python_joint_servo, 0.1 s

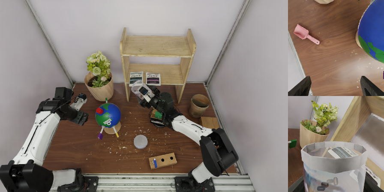R joints 30 89 56 30 -9 -28, 420 -34 266, 78 62 -11, 60 -66 45, 77. L joints 2 75 74 -66 1 24, 292 317 202, 39 0 -92, -35 -93 -15, 85. Camera -125 -42 883, 64 0 -77, 0 -100 0
right.servo_j([0.524, 1.561, 0.973, 0.522, -0.157, -0.484])
right.gripper.move(0.077)
left.servo_j([0.043, 1.304, 1.290, -1.158, 0.015, 0.420])
left.gripper.move(0.085)

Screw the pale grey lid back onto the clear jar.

right.gripper.move(0.064)
left.servo_j([-0.067, 1.362, 1.449, -1.453, 0.088, 0.289])
left.gripper.move(0.094)
